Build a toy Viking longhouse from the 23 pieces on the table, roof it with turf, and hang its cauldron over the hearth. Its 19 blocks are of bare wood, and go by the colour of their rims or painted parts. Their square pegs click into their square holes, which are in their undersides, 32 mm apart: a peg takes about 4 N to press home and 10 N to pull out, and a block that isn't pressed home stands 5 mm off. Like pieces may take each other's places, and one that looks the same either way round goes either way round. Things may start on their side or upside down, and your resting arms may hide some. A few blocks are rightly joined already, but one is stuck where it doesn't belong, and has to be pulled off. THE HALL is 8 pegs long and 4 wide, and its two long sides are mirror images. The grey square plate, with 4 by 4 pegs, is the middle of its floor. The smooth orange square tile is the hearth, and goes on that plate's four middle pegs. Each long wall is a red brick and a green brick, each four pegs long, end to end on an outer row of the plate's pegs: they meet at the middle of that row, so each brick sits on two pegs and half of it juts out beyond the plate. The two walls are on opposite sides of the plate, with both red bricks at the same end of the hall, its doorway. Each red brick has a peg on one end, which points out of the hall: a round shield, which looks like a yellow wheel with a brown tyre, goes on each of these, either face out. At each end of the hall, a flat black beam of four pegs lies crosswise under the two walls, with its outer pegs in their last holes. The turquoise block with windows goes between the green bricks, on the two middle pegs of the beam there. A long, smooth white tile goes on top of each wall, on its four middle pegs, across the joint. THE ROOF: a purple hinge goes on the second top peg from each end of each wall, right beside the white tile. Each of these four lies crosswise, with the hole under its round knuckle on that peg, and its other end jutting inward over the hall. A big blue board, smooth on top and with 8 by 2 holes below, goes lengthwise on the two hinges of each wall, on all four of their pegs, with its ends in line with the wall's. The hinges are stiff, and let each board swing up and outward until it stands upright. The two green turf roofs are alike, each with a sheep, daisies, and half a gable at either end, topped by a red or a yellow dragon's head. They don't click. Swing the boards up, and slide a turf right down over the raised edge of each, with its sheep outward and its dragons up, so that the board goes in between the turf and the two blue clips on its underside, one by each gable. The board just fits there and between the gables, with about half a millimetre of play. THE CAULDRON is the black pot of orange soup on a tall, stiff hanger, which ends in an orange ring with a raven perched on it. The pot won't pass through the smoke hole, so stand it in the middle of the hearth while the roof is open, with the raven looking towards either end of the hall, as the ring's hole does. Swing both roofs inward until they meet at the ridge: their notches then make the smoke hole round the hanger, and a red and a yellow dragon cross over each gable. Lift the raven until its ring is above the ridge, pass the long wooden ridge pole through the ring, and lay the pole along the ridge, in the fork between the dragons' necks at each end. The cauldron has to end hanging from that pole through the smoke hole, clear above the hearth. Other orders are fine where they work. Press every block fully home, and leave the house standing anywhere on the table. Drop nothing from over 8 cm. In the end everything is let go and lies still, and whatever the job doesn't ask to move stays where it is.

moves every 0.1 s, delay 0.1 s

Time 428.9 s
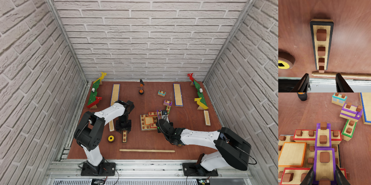C551 R541708355494562578600499509031 L477714335500597476600501503044

R497497502
R497497502
R497497502
R497497502
R497497502
R497497502
R498498502
R498498502
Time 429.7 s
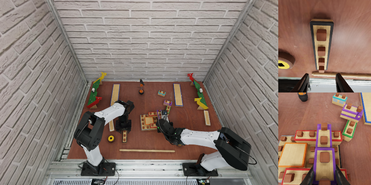C551 R541708356494561579600499509031 L477714335500597476600501503044

R499499501
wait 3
R499500501
R499501501
R499502501
R499502501
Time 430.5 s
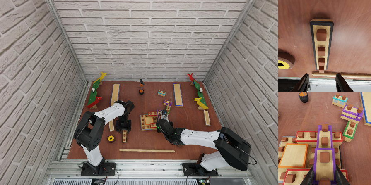C551 R541708356493561579600500509031 L477714335500597476600501503044

R499503501
R499503501
R499502501
R500502500
R500503500
R499504501
R500505501
R500506501
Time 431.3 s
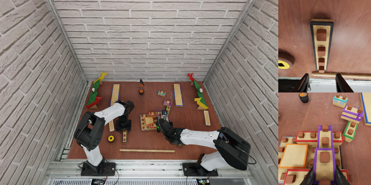C551 R540708356493560579600500509031 L477714335500597476600501503044

R500507500
R501508500
R501509499
R501509499
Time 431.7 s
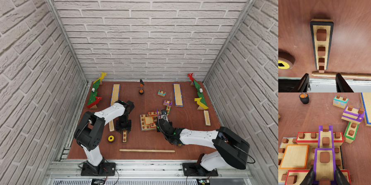C551 R540708357492560580600501509031 L477714335500597476600501503044

R502510498
R503510498
R503509497
R504509497
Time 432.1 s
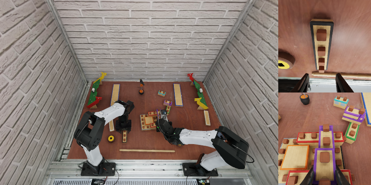C551 R539708357492559580600501509031 L477714335500597476600501503044

R504509497
R504509497
R504509497
R504509497
R504509497
R504509496
R504509496498499498490
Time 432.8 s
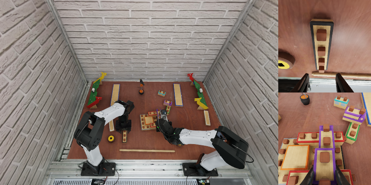C551 R539708357492559580600502509031 L477714335500597476600501503044

R504509496498499498490
R504508496497499497490
R504507496497500497490
R504507496497500498490
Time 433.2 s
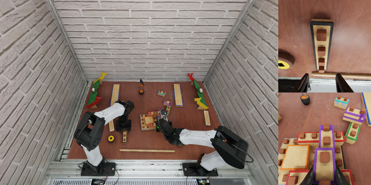C551 R539708357491559581600502509031 L477714335500597476600501503044

R504506496497500498490
R504505497497499497490
R504502498497499497490
R505499498497498497490
R505496499497498498490
R505493500497497498490
R504492500498498498490
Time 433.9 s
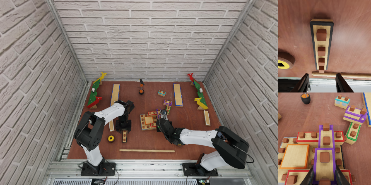C551 R540708358490560580599501511031 L477714335500597476600501503044

R502491500
R499490500
R499490500
R499490500
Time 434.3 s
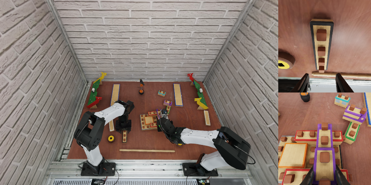C551 R541709358490561578599500512031 L477714335500597476600501503044

R499490500
R499490500
R499490500
R497491502
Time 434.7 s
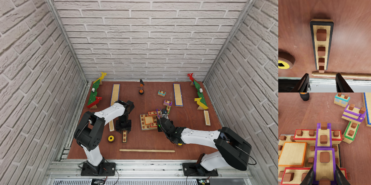C551 R541708357491562578599499512031 L477714335500597476600501503044

R497494502
R497496502
R497496502
R497496502
R497496502
R497496502
R497496502
R498497502
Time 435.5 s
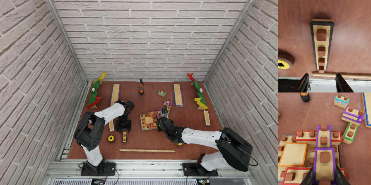C551 R541707357491562578599499512031 L477714335500597476600501503044

R499498502
R499500501
R499501501
R499502502
R499503502
R499504501
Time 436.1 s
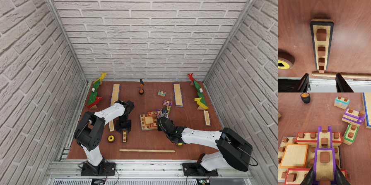C551 R541706358490561578599500512031 L477714335500597476600501503044

R500506500
R500506500
R500506500
R500506500
R500506500
R500506500
R501506500
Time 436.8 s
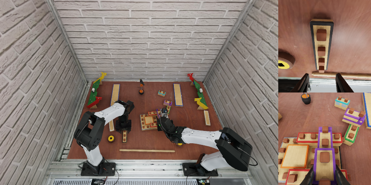C551 R540706358490561579599500512031 L477714335500597476600501503044

R502505499
R503505499
R503505498
R503505498
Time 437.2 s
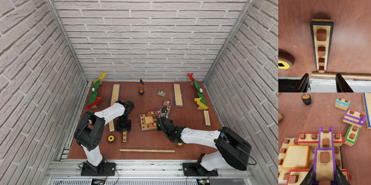C551 R540706358490560579599501512031 L477714335500597476600501503044

R503505498
R503505498
R503505498
R503504498
R502504498
R502502498
